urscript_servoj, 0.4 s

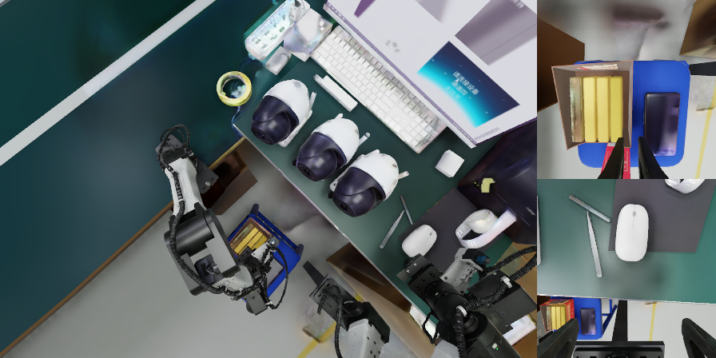R joints -9 54 50 -69 -2 -9, 184 -333 151, 29 -1 -96, -1 -100 1, 93. L joints -109 140 72 -27 -17 -109, -69 -37 -151, 29 -2 -96, -1 -100 2, 13. Camera 37 17 803, 11 10 -99, 67 -74 0
servoj([-0.1605, 0.9460, 0.8750, -1.2036, -0.0388, -0.1484]) # right
rq_move(3) # right
servoj([-1.9023, 2.4366, 1.2538, -0.4682, -0.2882, -1.9071]) # left
rq_move(220) # left

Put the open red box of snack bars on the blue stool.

rq_move(1) # right
servoj([-1.9062, 2.3998, 1.2352, -0.4728, -0.2916, -1.9024]) # left
